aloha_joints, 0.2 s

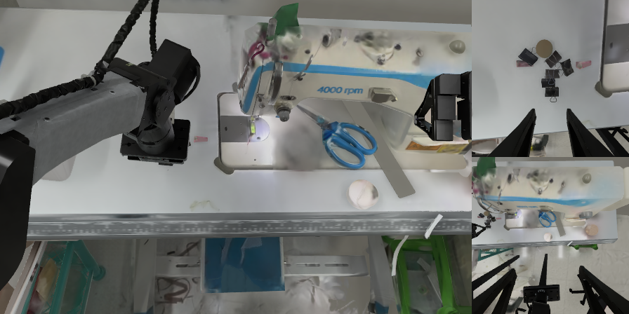R joints -13 78 99 -84 -6 -12, 277 -300 320, 46 -1 -89, -1 -100 0, 93. L joints -28 116 84 -45 -4 -22, 388 58 55, 24 -4 -97, -9 -100 2, 46. Camera 5 2 691, 51 -10 -86, -4 -100 9
[-0.489, 2.028, 1.470, -0.777, -0.075, -0.390, 0.49, -0.235, 1.356, 1.726, -1.466, -0.101, -0.201, 1.00]

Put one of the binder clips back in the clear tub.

[-0.493, 2.029, 1.467, -0.768, -0.074, -0.389, 0.50, -0.235, 1.356, 1.726, -1.466, -0.101, -0.201, 1.00]
